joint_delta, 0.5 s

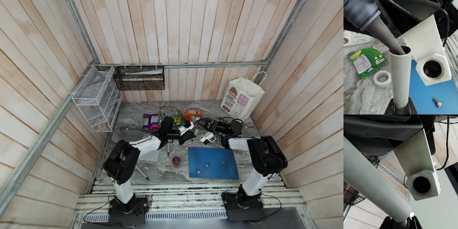R joints 10 101 44 86 -65 -113, 349 -89 285, 22 96 20, -76 4 65, 24. L joints -35 104 61 19 48 16, 318 -69 191, 7 -96 -26, -100 -9 5, 13. Camera -117 61 905, 64 -1 -76, -3 -100 -2

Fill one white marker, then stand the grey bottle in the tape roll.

R500500500500500500476 L500500500500500500487
